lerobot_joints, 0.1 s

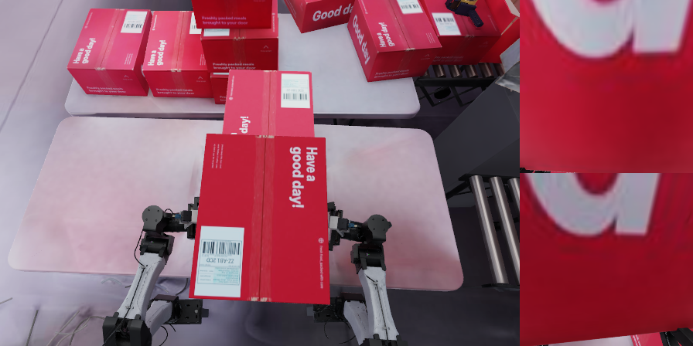R joints -4 57 42 15 -83 -9, 233 -157 351, 18 98 0, 97 -18 15, 95. L joints -6 67 45 26 82 5, 245 115 344, 3 -100 1, -99 -3 -14, 95. Camera -17 0 1248, 42 -1 -91, -1 -100 1
{"right_j1.pos": -4.3, "right_j2.pos": 56.8, "right_j3.pos": 42.1, "right_j4.pos": 14.7, "right_j5.pos": -83.4, "right_j6.pos": -8.8, "right_grip.pos": 100, "left_j1.pos": -6.2, "left_j2.pos": 67.3, "left_j3.pos": 45.0, "left_j4.pos": 25.9, "left_j5.pos": 82.3, "left_j6.pos": 4.5, "left_grip.pos": 100}

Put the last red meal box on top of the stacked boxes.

{"right_j1.pos": -4.4, "right_j2.pos": 59.5, "right_j3.pos": 47.3, "right_j4.pos": 22.2, "right_j5.pos": -81.1, "right_j6.pos": -7.2, "right_grip.pos": 100, "left_j1.pos": -6.8, "left_j2.pos": 68.6, "left_j3.pos": 49.9, "left_j4.pos": 32.0, "left_j5.pos": 79.4, "left_j6.pos": -0.6, "left_grip.pos": 100}
